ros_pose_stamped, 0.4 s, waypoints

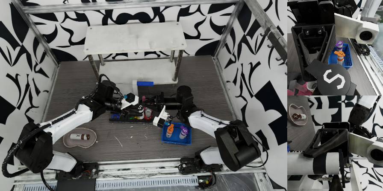R 238 -39 245, 6 100 -4, 6 3 100, 0. L 213 -19 216, -14 -93 -34, -99 14 0, 33. Camera -144 -34 933, 53 -1 -85, -5 -100 -2
right_pose: {position: {x: 0.2377, y: -0.0388, z: 0.2451}, orientation: {x: 0.043, y: 0.719, z: 0.694, w: 0.003}}
right_gripper: {position: 0.0000}
left_pose: {position: {x: 0.2134, y: -0.0188, z: 0.2162}, orientation: {x: 0.536, y: -0.618, z: 0.375, w: 0.436}}
left_gripper: {position: 0.0326}

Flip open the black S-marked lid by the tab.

right_pose: {position: {x: 0.2354, y: -0.0355, z: 0.2642}, orientation: {x: 0.023, y: 0.710, z: 0.704, w: 0.019}}
right_gripper: {position: 0.0004}
left_pose: {position: {x: 0.2136, y: -0.0186, z: 0.2144}, orientation: {x: 0.543, y: -0.617, z: 0.371, w: 0.432}}
left_gripper: {position: 0.0183}
